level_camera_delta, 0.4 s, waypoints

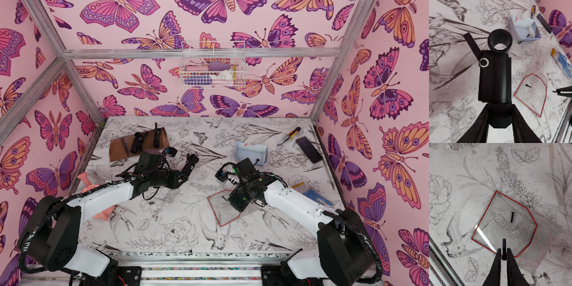R 65 799 360, -36 91 21, 61 6 79, 7. L -129 776 446, 63 66 42, 77 -44 -47, 30. Camera 884, 0 78 62, 100 1 0

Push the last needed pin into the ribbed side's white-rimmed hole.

R445461548461508537493 L531519486553512524470
